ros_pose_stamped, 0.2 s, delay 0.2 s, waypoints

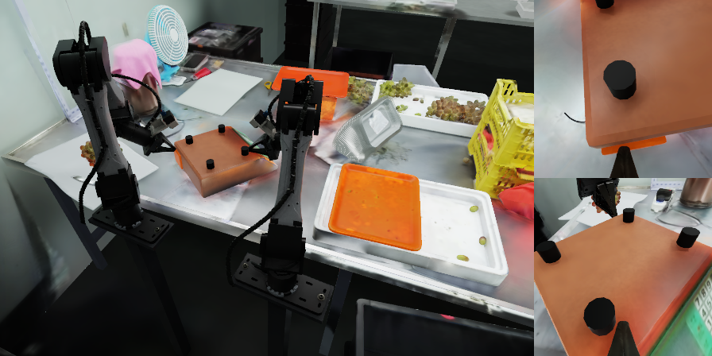R 394 64 99, -25 89 -39, 97 26 -4, 0. L 308 316 80, 56 -48 -68, -69 -72 -6, 0. Camera -364 -346 731, 68 32 -66, 42 -91 0
right_pose: {position: {x: 0.3942, y: 0.0641, z: 0.0989}, orientation: {x: -0.515, y: -0.654, z: -0.324, w: 0.449}}
right_gripper: {position: 0.0000}
left_pose: {position: {x: 0.3076, y: 0.3159, z: 0.0798}, orientation: {x: 0.845, y: -0.351, z: 0.384, w: 0.122}}
left_gripper: {position: 0.0000}

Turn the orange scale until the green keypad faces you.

right_pose: {position: {x: 0.3555, y: 0.0776, z: 0.0973}, orientation: {x: -0.520, y: -0.654, z: -0.272, w: 0.478}}
left_pose: {position: {x: 0.3446, y: 0.3133, z: 0.0916}, orientation: {x: 0.818, y: -0.366, z: 0.424, w: 0.128}}
